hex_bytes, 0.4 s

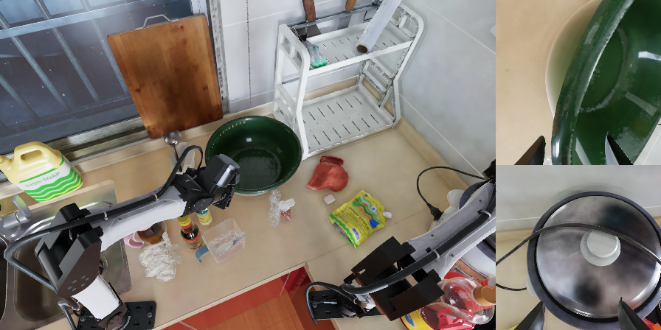R 558 585 276, 63 76 18, 28 0 -96, 61. L -60 757 432, 28 77 58, 35 -64 69, 49. Camera 875, -1 83 55, 100 1 0

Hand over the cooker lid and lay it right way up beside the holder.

89183D84C7857FC89C53F8047FF7FF800800800749
